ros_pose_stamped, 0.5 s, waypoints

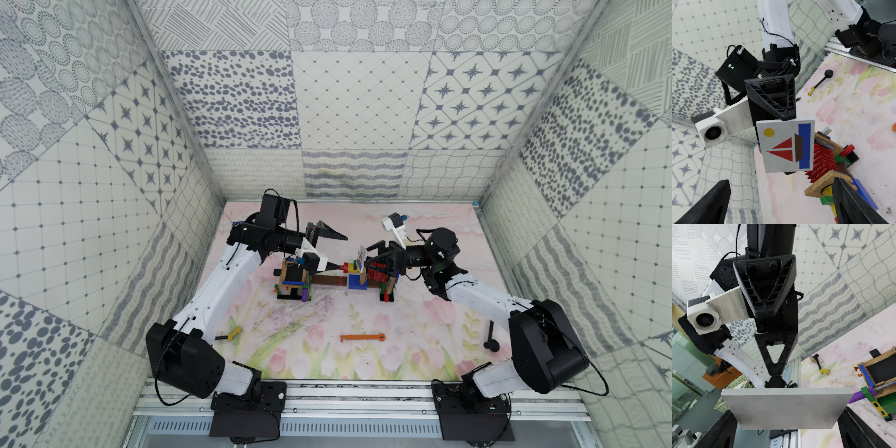R 272 -10 302, -10 99 6, 75 11 -65, 69. L 270 63 334, -6 -96 -28, -60 26 -76, 73. Camera -95 65 906, 62 1 -78, 1 -100 0
right_pose: {position: {x: 0.2720, y: -0.0103, z: 0.3017}, orientation: {x: -0.608, y: -0.318, z: -0.269, w: 0.675}}
right_gripper: {position: 0.0687}
left_pose: {position: {x: 0.2702, y: 0.0633, z: 0.3345}, orientation: {x: 0.238, y: -0.764, z: 0.562, w: 0.212}}
left_gripper: {position: 0.0731}

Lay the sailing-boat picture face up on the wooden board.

right_pose: {position: {x: 0.2676, y: -0.0126, z: 0.3122}, orientation: {x: -0.590, y: -0.337, z: -0.293, w: 0.673}}
right_gripper: {position: 0.0277}
left_gripper: {position: 0.0736}
